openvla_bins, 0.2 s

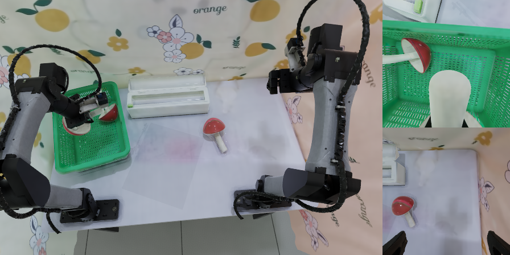R 284 -129 692, -4 -3 100, 100 -6 4, 93. L -357 -31 797, 18 26 95, 40 86 -31, 17. Camera 868, 0 -46 -89

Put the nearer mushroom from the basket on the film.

128 128 128 128 128 128 255 142 131 127 128 118 109 0
